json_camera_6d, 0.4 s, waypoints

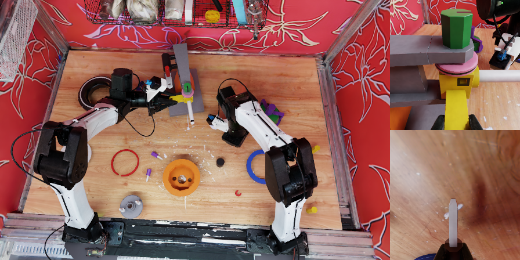R 153 41 900, 14 46 88, 55 -77 32, 13. L -77 -109 869, 95 -4 30, 15 91 -38, 21. Camera 890, -1 -38 -93
{"right": {"position": [0.153, 0.041, 0.900], "rotation": [-0.826, -0.435, 0.358, 0.546, -0.774, 0.321], "gripper": 0.013}, "left": {"position": [-0.077, -0.109, 0.869], "rotation": [0.261, -0.408, -0.875, 0.154, 0.912, -0.380], "gripper": 0.021}}

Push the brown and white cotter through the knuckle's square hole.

{"right": {"position": [0.153, 0.045, 0.915], "rotation": [-0.832, -0.433, 0.347, 0.538, -0.782, 0.313], "gripper": 0.000}, "left": {"position": [-0.077, -0.109, 0.869], "rotation": [0.261, -0.409, -0.874, 0.154, 0.912, -0.380], "gripper": 0.020}}
